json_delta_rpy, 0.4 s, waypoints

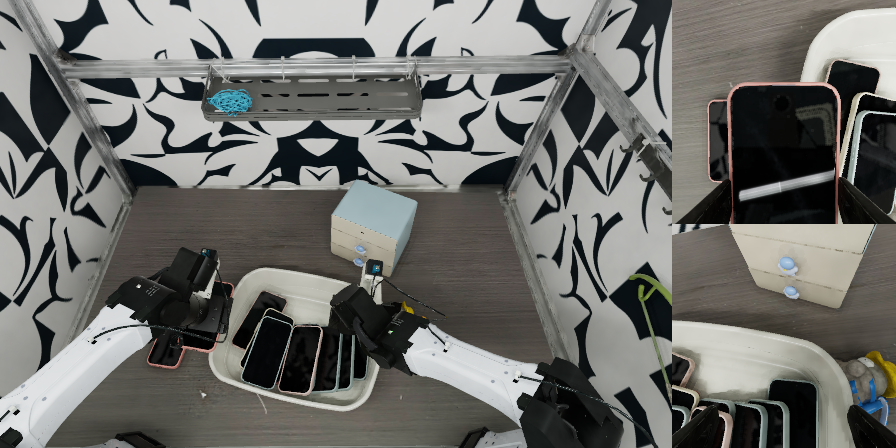R 298 -99 132, 70 8 -71, -6 -99 -16, 91. L 274 216 158, 41 2 -91, -14 -99 -9, 74. Camera -95 -42 910, 62 -1 -78, -1 -100 0

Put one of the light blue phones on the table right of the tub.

{"right": {"position": {"x": -43.3, "y": 123.9, "z": -1.4}, "rotation": {"roll": 4.4, "pitch": 9.4, "yaw": -5.4}}, "left": {"position": {"x": 30.5, "y": 96.4, "z": -69.1}, "rotation": {"roll": -4.7, "pitch": -0.7, "yaw": -1.3}, "grip": 0.36}}
